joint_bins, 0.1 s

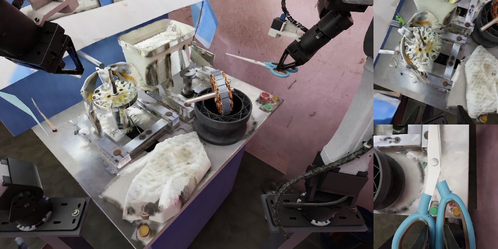R joints -13 104 89 -65 -28 -59, 382 -318 160, 26 42 -87, 76 -64 -8, 18. L joints -55 55 80 -85 -18 -27, 147 188 300, 52 -22 -82, -39 -92 0, 40. Camera -204 -16 506, 70 -2 -71, -2 -100 1

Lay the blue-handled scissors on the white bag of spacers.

129 121 129 120 129 128 13 125 125 123 132 129 131 111
